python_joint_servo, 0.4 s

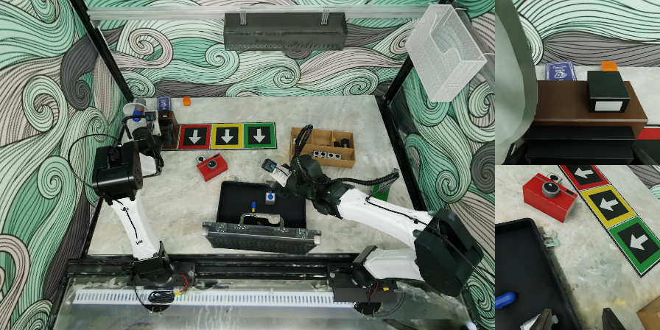R joints 42 75 40 -1 -3 -23, 278 -38 136, 56 58 -59, 82 -50 28, 37. L joints 12 121 54 50 9 4, 534 386 73, 96 3 -27, 3 -100 -1, 69. Camera -136 26 888, 52 2 -85, 1 -100 -2
right.servo_j([0.741, 1.316, 0.698, -0.013, -0.051, -0.404])
right.gripper.move(0.037)
left.servo_j([0.211, 2.106, 0.951, 0.881, 0.156, 0.064])
left.gripper.move(0.069)

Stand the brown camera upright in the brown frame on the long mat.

right.gripper.move(0.038)
left.servo_j([0.217, 2.147, 0.927, 0.938, 0.169, 0.070])
left.gripper.move(0.057)
